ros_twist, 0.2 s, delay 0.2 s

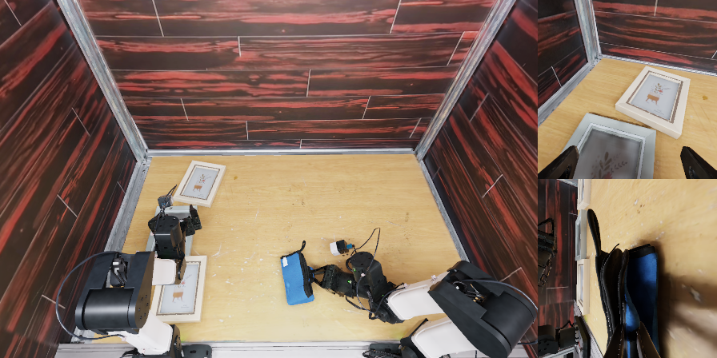R 210 -72 50, 40 77 -49, 2 -54 -84, 9. L 393 345 113, 93 22 -31, 24 -97 5, 90. Camera -118 58 899, 63 -1 -77, -1 -100 0

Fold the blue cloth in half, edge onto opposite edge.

right_twist: {linear: {x: 0.007, y: -0.063, z: 0.056}, angular: {x: 0.02, y: 0.00, z: 0.00}}
right_gripper: {position: 0.034}
left_twist: {linear: {x: 0.000, y: 0.000, z: 0.000}, angular: {x: 0.00, y: 0.00, z: 0.00}}
left_gripper: {position: 0.090}
